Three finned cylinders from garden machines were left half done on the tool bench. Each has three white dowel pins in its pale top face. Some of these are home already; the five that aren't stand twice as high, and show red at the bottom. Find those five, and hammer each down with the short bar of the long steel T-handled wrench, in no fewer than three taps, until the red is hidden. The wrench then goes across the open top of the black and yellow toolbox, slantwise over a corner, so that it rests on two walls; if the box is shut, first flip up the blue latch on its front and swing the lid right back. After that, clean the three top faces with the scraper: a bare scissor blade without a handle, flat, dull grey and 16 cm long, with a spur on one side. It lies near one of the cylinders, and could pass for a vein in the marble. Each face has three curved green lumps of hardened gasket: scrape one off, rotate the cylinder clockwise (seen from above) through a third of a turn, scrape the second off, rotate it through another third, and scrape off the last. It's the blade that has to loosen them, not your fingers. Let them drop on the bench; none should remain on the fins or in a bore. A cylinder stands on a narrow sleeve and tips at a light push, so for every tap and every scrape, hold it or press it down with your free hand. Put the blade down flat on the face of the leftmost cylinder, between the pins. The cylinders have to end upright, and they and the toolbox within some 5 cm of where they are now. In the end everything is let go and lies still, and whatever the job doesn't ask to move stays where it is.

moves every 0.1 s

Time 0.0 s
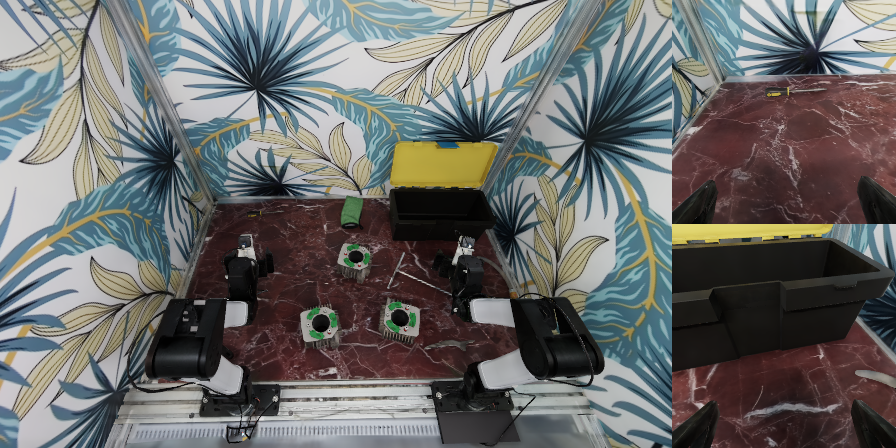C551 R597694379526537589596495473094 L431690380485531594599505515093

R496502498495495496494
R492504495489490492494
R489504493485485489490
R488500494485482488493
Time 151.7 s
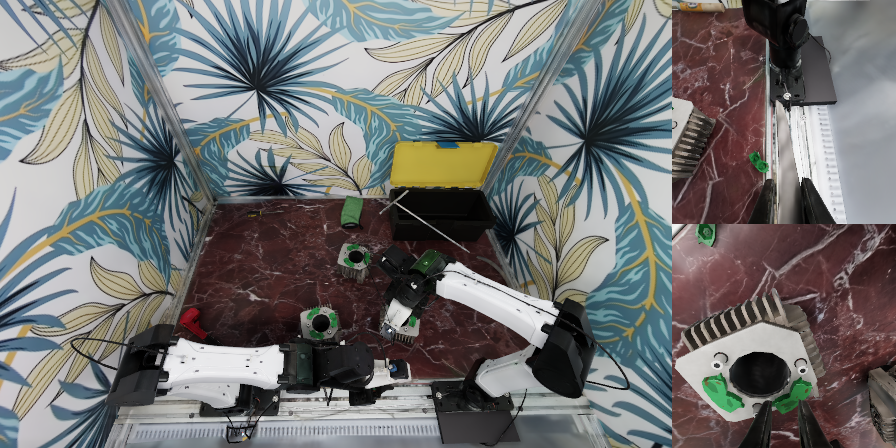C551 R540689330492599508416489553019 L529678282577564498500497400017

R485493500501492501500
R486492500501492501500
R485493499501492501500
R487492500501493502500
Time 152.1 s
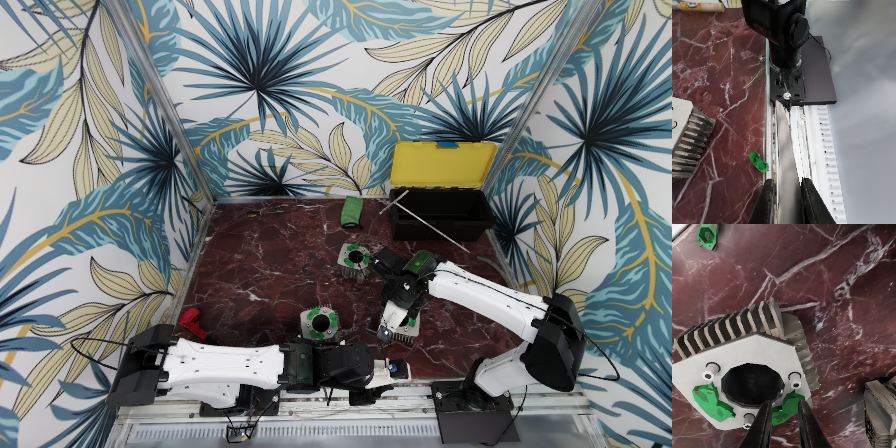C551 R538690329494600506413492549019 L529678282577564498500497400017

R489491500501494502500
R491489501502496503500
R491488501502496503500
R492488501502496503500
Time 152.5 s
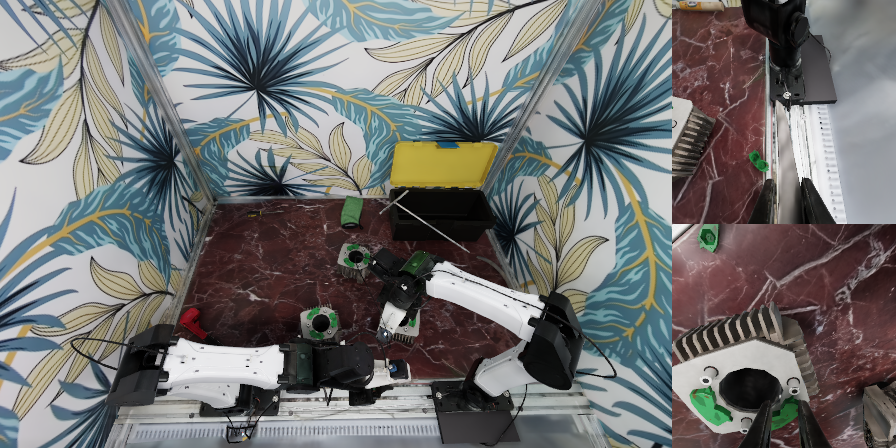C551 R537690329494600506413492548019 L529678282577564498500497400017

R492488502502496503500
R494490501501497503500
R498494499
R500497497
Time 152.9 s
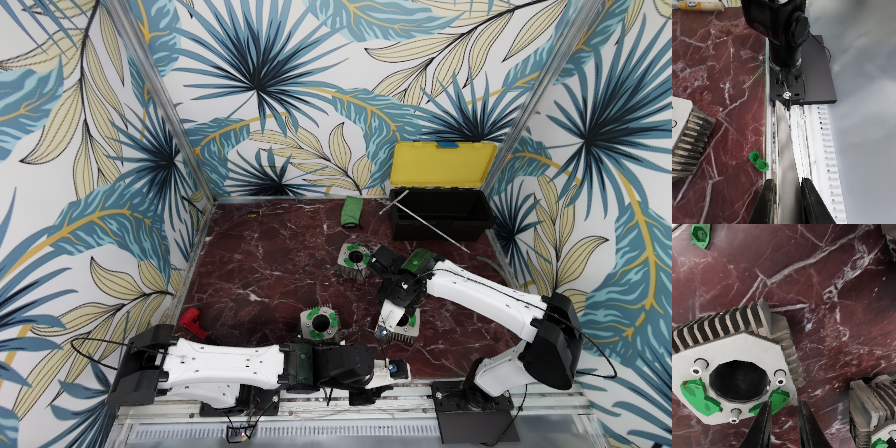C551 R536688330492599507412490545019 L529678282577564498500497400017

R500498497
R500498498
R499498498
R499498499
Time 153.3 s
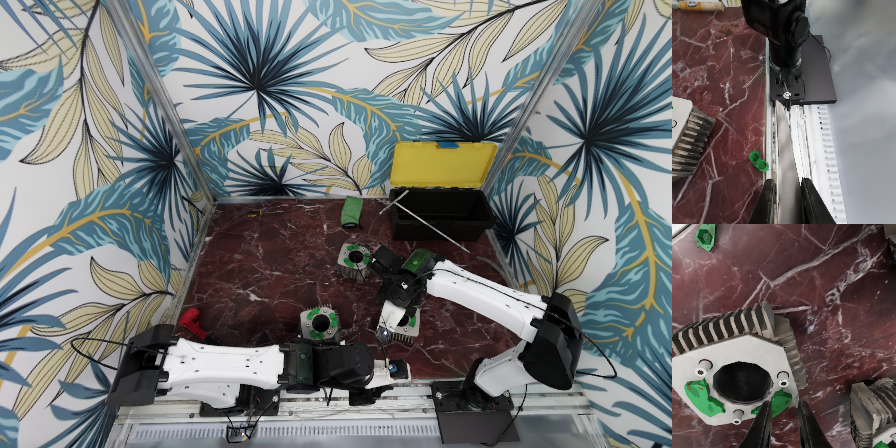C551 R536688330492599506411490545019 L529678282577564498500497400017

R499498500
R500498500
hold
hold
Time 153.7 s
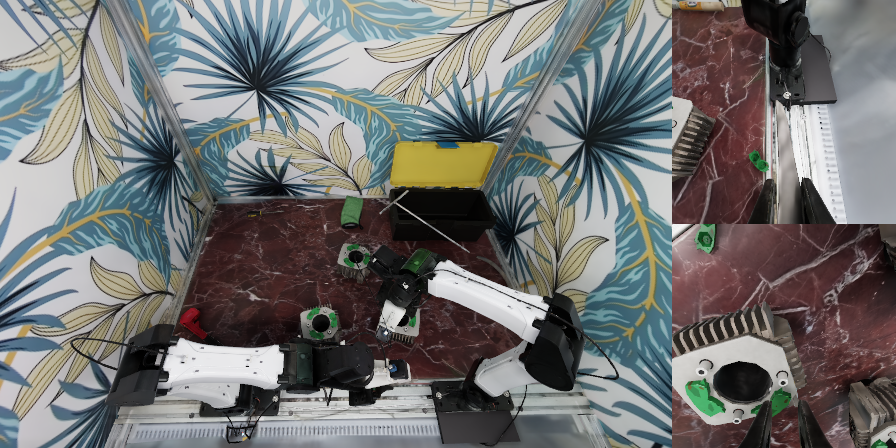C551 R536688329491599507411489545019 L529678282577564498500497400017

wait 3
R499505499499500498500
R498509499498499497500
R498510498498499496500
R498513499497500496500
R499514500496500495500
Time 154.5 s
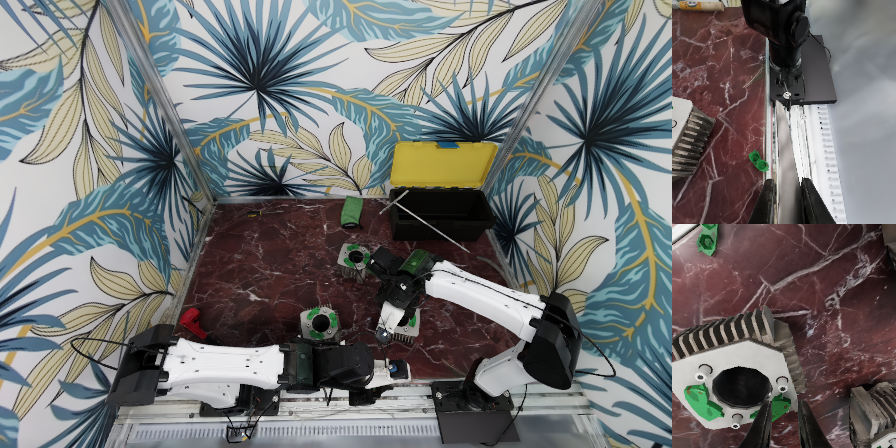C551 R535689329493600505411491544019 L529678282577564498500497400017

R500515501496500495500
R500515501496500495500
R501513500497501496500
R501511500497501496500
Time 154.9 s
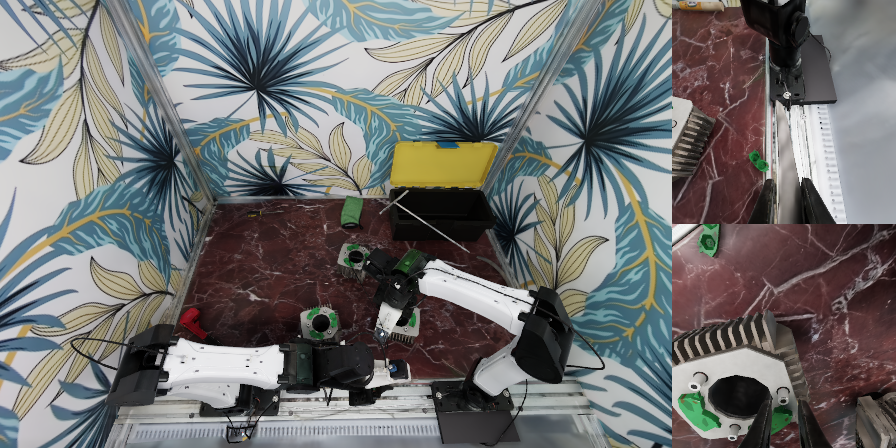C551 R535691329495600503410495544019 L529678282577564498500497400017

R500509500498501497500
R500509500498501497500
R501508500498500497500
R501507501498500497500
R500507501498500497500
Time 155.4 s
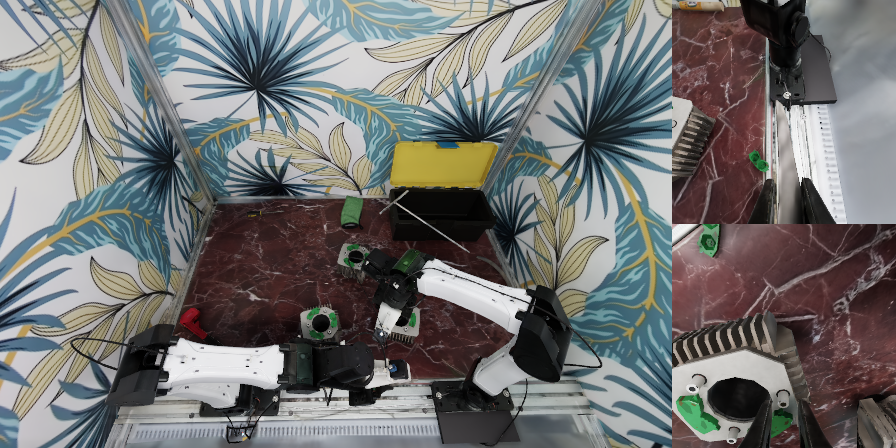C551 R535692329496600502410496544019 L529678282577564498500497400017

R501507500499501497500
R501506500
R502503499
R502503500
